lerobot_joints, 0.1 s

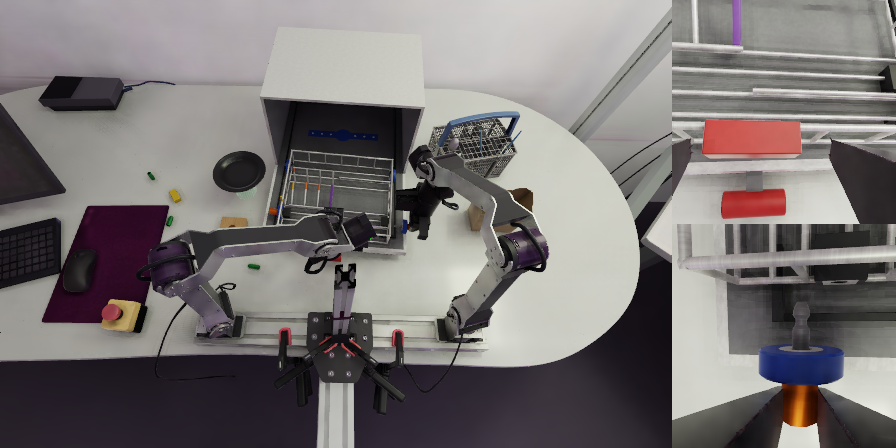R joints 17 97 64 -58 -8 -68, 263 -191 89, -7 11 -99, 99 -9 -8, 17. L joints -66 92 62 -43 -28 -59, 213 18 133, 55 -5 -84, -9 -100 0, 77. Camera -188 14 920, 48 0 -88, 2 -100 1
{"right_j1.pos": 17.2, "right_j2.pos": 96.8, "right_j3.pos": 63.7, "right_j4.pos": -58.2, "right_j5.pos": -7.8, "right_j6.pos": -67.6, "right_grip.pos": 19, "left_j1.pos": -66.4, "left_j2.pos": 91.9, "left_j3.pos": 61.6, "left_j4.pos": -43.2, "left_j5.pos": -28.0, "left_j6.pos": -59.0, "left_grip.pos": 87}

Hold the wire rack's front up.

{"right_j1.pos": 17.1, "right_j2.pos": 96.8, "right_j3.pos": 63.7, "right_j4.pos": -58.2, "right_j5.pos": -7.8, "right_j6.pos": -67.7, "right_grip.pos": 0, "left_j1.pos": -64.6, "left_j2.pos": 94.0, "left_j3.pos": 60.4, "left_j4.pos": -40.5, "left_j5.pos": -27.1, "left_j6.pos": -57.9, "left_grip.pos": 88}
